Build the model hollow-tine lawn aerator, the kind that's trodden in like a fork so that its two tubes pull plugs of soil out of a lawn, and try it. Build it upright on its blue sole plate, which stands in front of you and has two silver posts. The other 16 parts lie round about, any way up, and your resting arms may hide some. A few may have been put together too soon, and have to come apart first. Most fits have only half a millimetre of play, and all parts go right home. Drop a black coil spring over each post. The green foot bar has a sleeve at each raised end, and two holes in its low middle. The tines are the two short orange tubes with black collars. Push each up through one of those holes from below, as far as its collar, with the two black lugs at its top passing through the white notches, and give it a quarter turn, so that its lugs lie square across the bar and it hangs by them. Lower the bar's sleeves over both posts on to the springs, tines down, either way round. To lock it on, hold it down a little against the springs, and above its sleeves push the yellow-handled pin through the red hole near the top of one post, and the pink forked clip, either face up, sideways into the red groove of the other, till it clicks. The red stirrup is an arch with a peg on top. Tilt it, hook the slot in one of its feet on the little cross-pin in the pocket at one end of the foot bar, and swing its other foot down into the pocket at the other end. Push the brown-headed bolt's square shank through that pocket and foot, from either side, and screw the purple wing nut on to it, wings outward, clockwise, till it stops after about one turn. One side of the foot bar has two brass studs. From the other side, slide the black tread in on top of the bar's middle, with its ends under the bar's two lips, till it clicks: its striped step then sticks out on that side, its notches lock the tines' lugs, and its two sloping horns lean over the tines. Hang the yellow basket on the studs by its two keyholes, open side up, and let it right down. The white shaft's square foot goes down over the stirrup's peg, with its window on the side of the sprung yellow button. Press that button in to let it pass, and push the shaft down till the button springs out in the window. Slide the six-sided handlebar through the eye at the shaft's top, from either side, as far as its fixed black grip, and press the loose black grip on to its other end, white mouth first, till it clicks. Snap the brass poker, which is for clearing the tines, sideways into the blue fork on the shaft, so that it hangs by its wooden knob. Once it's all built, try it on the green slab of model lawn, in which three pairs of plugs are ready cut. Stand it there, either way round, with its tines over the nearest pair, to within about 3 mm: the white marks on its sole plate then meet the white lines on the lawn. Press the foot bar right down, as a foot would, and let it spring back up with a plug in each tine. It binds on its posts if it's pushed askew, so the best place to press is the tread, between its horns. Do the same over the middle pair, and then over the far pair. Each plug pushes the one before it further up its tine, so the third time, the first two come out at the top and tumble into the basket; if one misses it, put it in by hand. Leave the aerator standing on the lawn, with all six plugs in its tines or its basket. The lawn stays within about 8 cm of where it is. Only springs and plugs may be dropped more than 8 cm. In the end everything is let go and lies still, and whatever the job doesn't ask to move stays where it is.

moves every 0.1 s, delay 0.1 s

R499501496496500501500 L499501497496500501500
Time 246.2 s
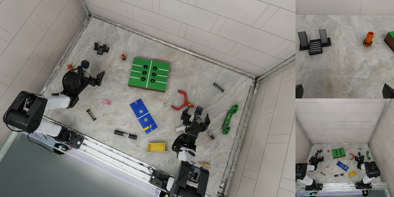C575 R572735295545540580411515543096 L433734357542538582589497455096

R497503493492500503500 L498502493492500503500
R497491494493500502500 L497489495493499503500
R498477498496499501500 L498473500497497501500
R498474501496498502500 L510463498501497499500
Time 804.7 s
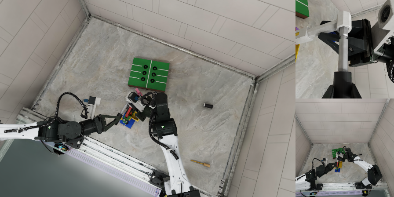C575 R484699299425547547446499416021 L473688279588532535540411479021

L504499503501499498490
L505499505
L507499506
L507499508
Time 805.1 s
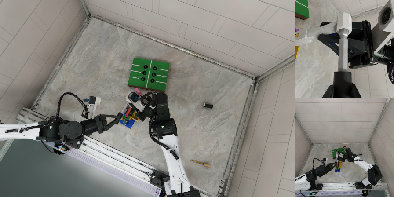C575 R484699299425547547446499416021 L474688280588531536540411479021

L507499509
L507500511
R498499499 L507501514501498499490
R496499498 L506501512
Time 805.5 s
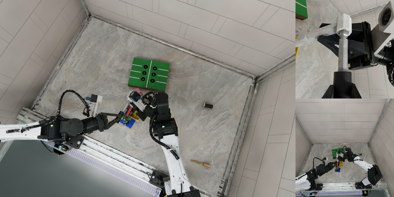C575 R485699300426547549444498417021 L475688281589531534539411479021

R495499497501497500490 L505500511501497499490
R494498497501497500490 L504498510501496498490
R494498497501497500490 L503497510501496498490
R494498497501496500490 L503497510501496498490
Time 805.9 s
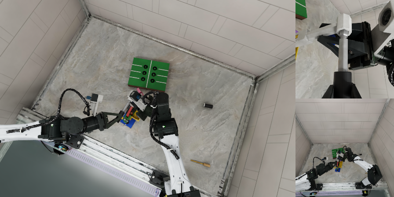C575 R485699300427547549443498418021 L475688282589531533539411479021

R494498497501496500490 L503497510501496498490
R494498497501496500490 L503497510501496498490
R494498497501497500490 L503497510501496498490
R494498497501497500490 L503498510501496498490
R494498497502497501490 L503497510501496498490
R495498497502497501490 L503497509501496498490
R495498497501497501490 L503497510501496498490
R495499496501497500490 L503497510501496498490
R497499498501497500514 L502500505501499500490
R499497500502497499500 L500503500500501502490
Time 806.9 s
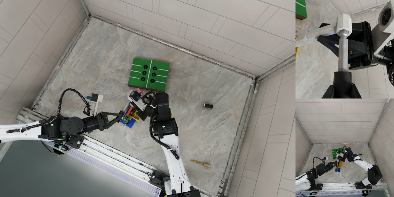C575 R485699300427547549444498417022 L476688282589531533539411479021

R499497500502497500500 L500501499500502501490
R502494503501499502489 L498501498
R502492504501501503488 L498501500
R501492503501501503493 L498501504499501502490
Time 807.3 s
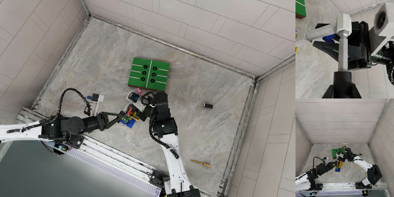C575 R485700299427550547446500416027 L476688281589531532539411478021

R500494501500500503500 L500503505
R500494501500500503500 L501503506
R499494501500500504500 L502504506501498501490
R499494501500500503500 L503505507
